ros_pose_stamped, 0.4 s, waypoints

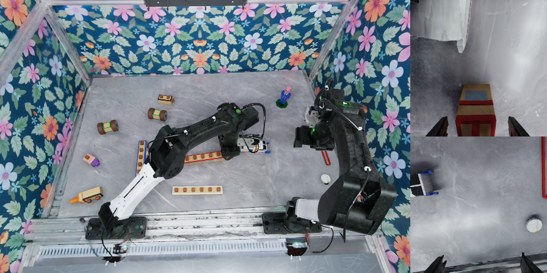R 227 -362 172, 14 -3 -99, -17 -98 0, 72. L 273 -96 50, -2 1 -100, -99 -11 2, 54. Camera -148 10 877, 51 -2 -86, -3 -100 1
right_pose: {position: {x: 0.2273, y: -0.3619, z: 0.1718}, orientation: {x: 0.994, y: -0.087, z: 0.069, w: 0.007}}
right_gripper: {position: 0.0721}
left_pose: {position: {x: 0.2727, y: -0.0960, z: 0.0500}, orientation: {x: 0.743, y: -0.669, z: -0.011, w: 0.001}}
left_gripper: {position: 0.0544}

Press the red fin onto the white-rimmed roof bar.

right_gripper: {position: 0.0724}
left_pose: {position: {x: 0.2742, y: -0.0964, z: 0.0486}, orientation: {x: 0.747, y: -0.665, z: -0.001, w: -0.001}}
left_gripper: {position: 0.0535}
